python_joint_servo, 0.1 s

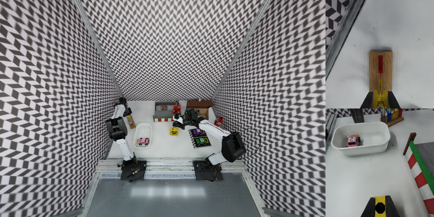R joints 25 88 59 -20 -46 -40, 292 -33 176, 10 84 -53, 99 -12 0, 11. L joints 15 116 98 -52 -5 -13, 449 442 108, 30 16 -94, 48 -88 0, 18. Camera -112 59 896, 63 1 -77, 0 -100 -1
right.servo_j([0.434, 1.534, 1.037, -0.357, -0.798, -0.702])
right.gripper.move(0.011)
left.servo_j([0.265, 2.019, 1.703, -0.902, -0.082, -0.221])
left.gripper.move(0.018)

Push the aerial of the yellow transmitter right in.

right.servo_j([0.434, 1.569, 0.945, -0.231, -0.797, -0.708])
right.gripper.move(0.000)
left.gripper.move(0.012)
